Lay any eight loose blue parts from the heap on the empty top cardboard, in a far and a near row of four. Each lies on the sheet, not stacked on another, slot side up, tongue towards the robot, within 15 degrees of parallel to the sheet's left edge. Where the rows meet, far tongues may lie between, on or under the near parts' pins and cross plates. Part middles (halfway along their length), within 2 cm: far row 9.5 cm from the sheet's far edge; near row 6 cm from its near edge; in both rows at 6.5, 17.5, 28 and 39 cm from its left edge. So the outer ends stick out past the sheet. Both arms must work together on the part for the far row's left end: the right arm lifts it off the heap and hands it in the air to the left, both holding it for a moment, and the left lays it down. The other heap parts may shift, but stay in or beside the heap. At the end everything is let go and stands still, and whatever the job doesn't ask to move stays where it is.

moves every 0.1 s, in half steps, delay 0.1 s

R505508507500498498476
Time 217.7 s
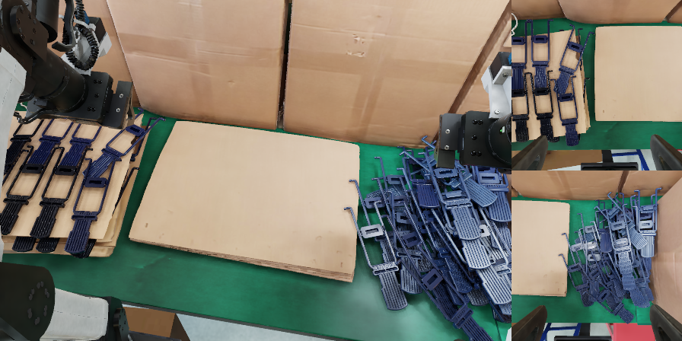C554 R574607335509588547599498484094 L439608358509589544598499482094

R510518515500498498476
R523544539499494494487
R536564562501490490500
R553582584502488486500
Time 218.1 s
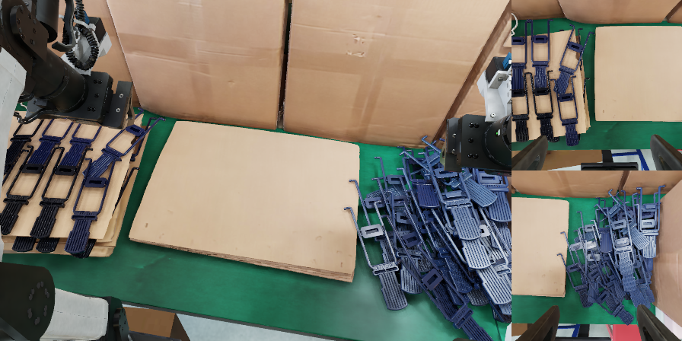C554 R575611337508589545599498486071 L439608358509589544598499482094

R565588598508486483500
R573586607512486480500
R573584611513484478500
R571576610513484478500
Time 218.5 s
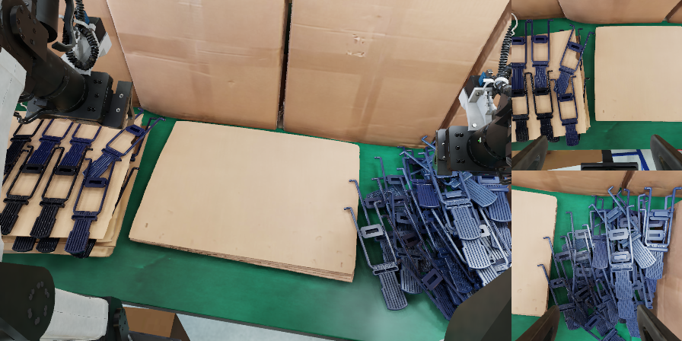C554 R582629349508590542600494492071 L439608358509589544598499482094

R568570602513484478500
R560556585514488480500
R552546572512490480500
R539528553510492485500
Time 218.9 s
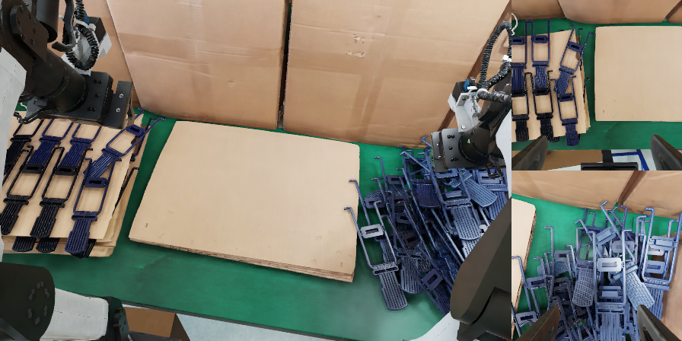C554 R590642362511589545599488499071 L439608358509589544598499482094

R531518540508494487500
R523508525507498491500
R518502516505500493500
R515502508
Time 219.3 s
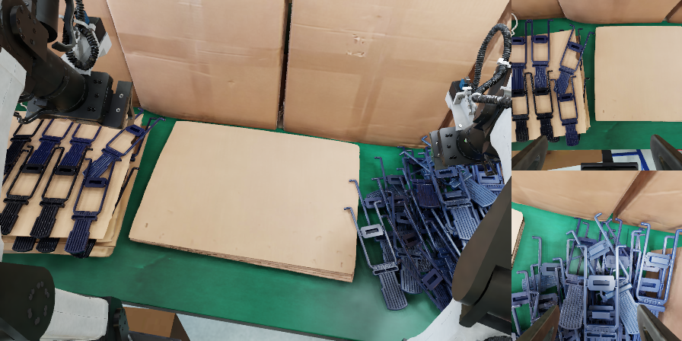C554 R593645367513587548599484502071 L439608358509589544598499482094

R513504506
R513506504
R513506504
R510506503
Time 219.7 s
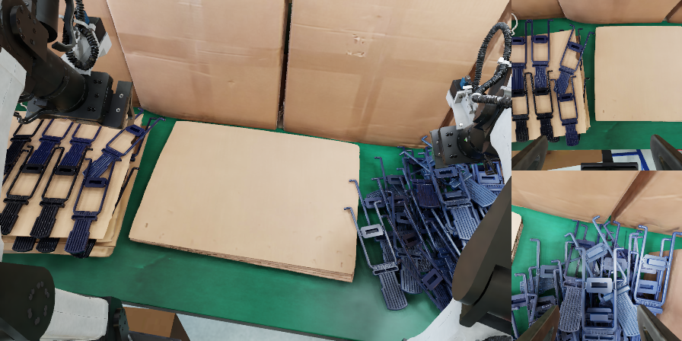C554 R593645368514586549598483502071 L439608358509589544598499482094

R506504501
R502504500
hold
hold
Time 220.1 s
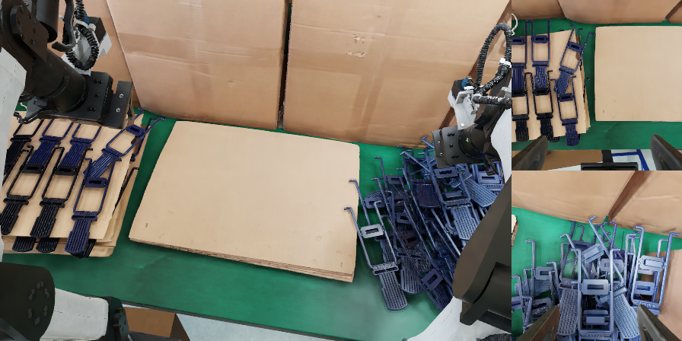C554 R594645368515586549598482501071 L439608358509589544598499482094

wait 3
R501506508
R502512516498500502500
R503528538497502504500
R506536558497502504500
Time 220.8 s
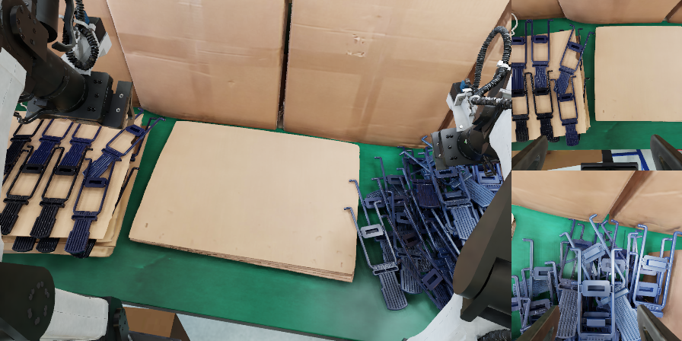C554 R595648369514587547598483502071 L439608358509589544598499482094

R510542561500502502500
R511546555504504501500
R505536540508502501500
R504530532508502499500
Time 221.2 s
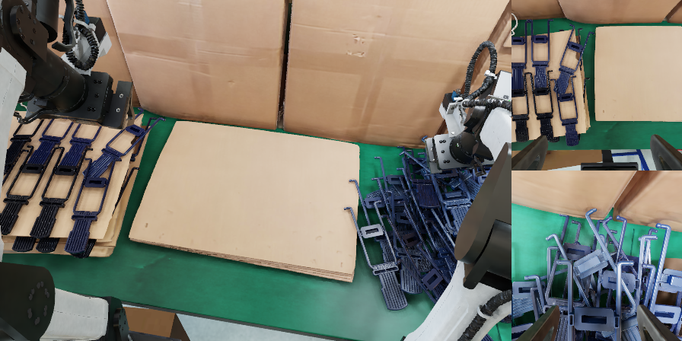C554 R597660374513590542599485502071 L439608358509589544598499482094

R499522520508502499500
R498524514
R495516511
R495506511
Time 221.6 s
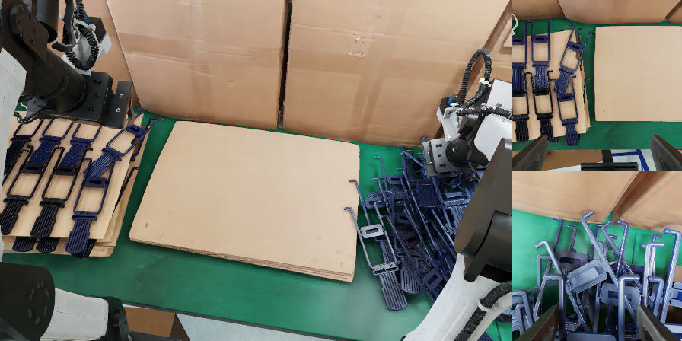C554 R598664376514589544599484501071 L439608358509589544598499482094

R495500509
R493498507
R493500505
R492500503
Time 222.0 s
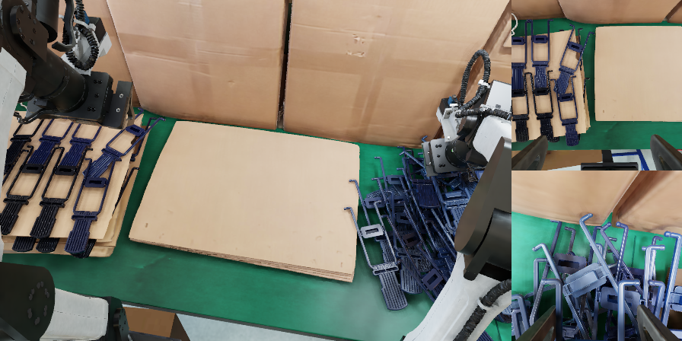C554 R599664377514588545599483501071 L439608358509589544598499482094

R492500503
R492500503
R492500503
R494500501
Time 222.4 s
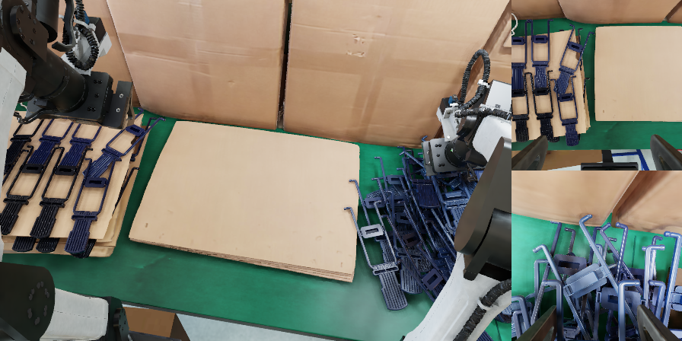C554 R598664377514588545599484500071 L439608358509589544598499482094

hold
hold
hold
R500500500500500500475
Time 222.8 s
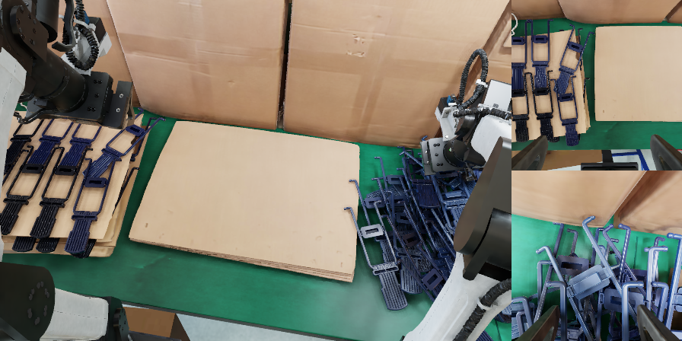C554 R598664378514588546599484500071 L439608358509589544598499482094

R500500500500500500475
R500500500500500500487
R500500500500500500491
R500500500500500500491
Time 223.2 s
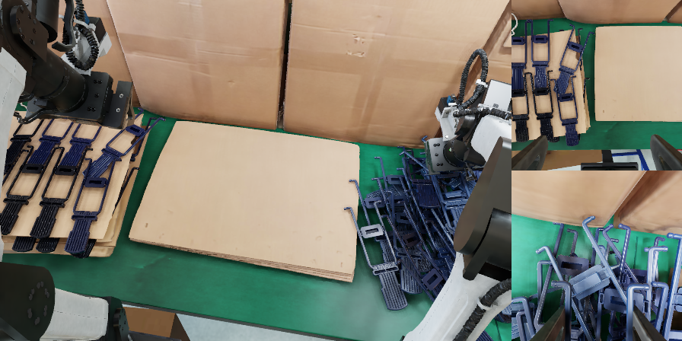C554 R598664378514588546599484500055 L439608358509589544598499482094

R500500500500500500491
R500494500
R500486500
R500466500
R500446500
R500420500
R502398502
R500404498
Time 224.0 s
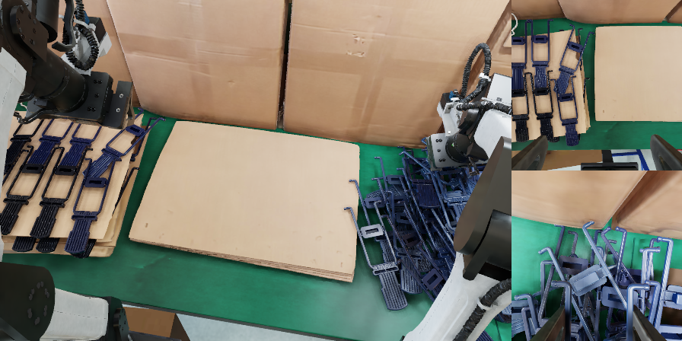C554 R598660378514588545599485500055 L439608358509589544598499482094

R497416490
R494440485
R494448487
R497450490
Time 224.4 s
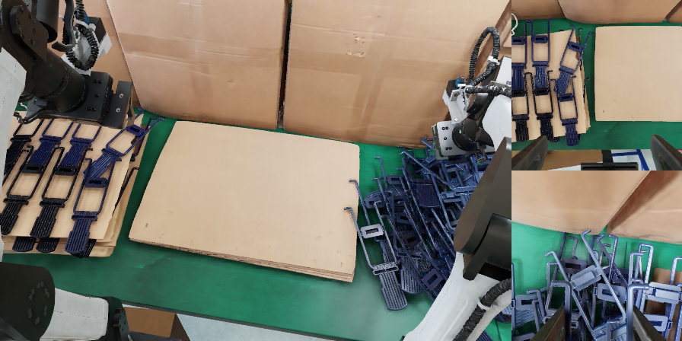C554 R598655378513589544599485500055 L439608358509589544598499482094

R499448496
R500446498508500497490
R500446500508500497490
R502452500508500497490
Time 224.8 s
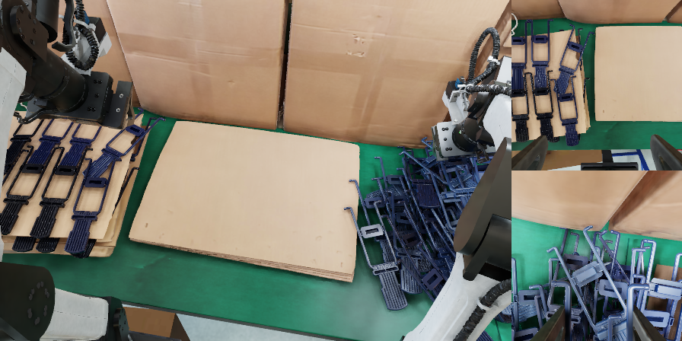C554 R598654378513590543599486500055 L439608358509589544598499482094

R502468500
R500490498
R499506496
R502510498
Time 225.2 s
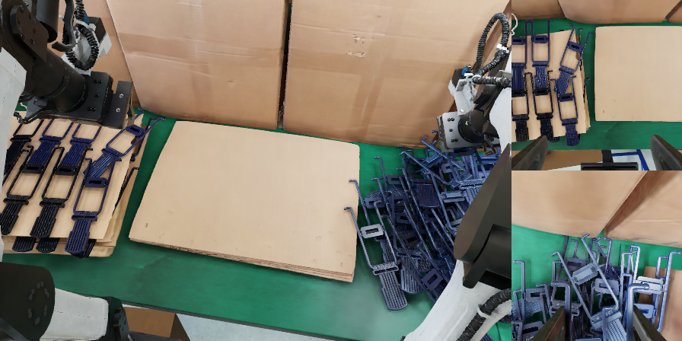C554 R598647378514588546599484500055 L439608358509589544598499482094

R502508500
R502508500
R502506500
R502506500
R502506500
R500506502
R500506502
R500506500
R490508499 L490506501498498500500
R478508499 L478510503498496500500
R445512497499502504490 L446526505494490501500
R411514496501502506490 L420542508492486501500
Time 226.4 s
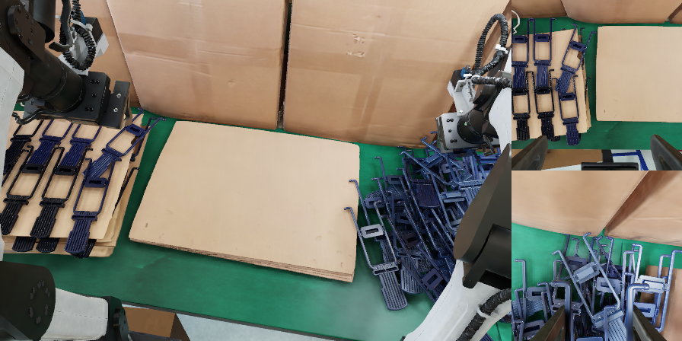C554 R597648378513588545599485500055 L437609358507590544599500484094

R378506496503504508490 L397554514490484499500
R367492497509508507490 L387560519490486499500
R367486501513512506490 L390556522492490501500
R371490501513514506490 L398552523494492501500
